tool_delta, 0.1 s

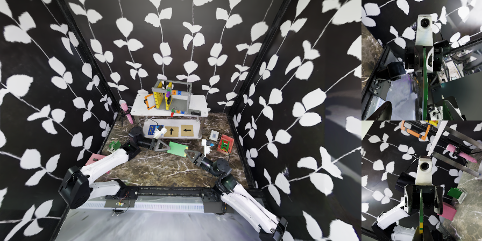R 44 596 282, -84 -14 52, 10 91 40, 3. L -54 607 303, 97 2 -24, -8 -92 -38, 55. Camera 908, 2 77 64, 100 -2 0

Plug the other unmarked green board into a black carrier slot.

R500500500500500500497 L507507501500501503501
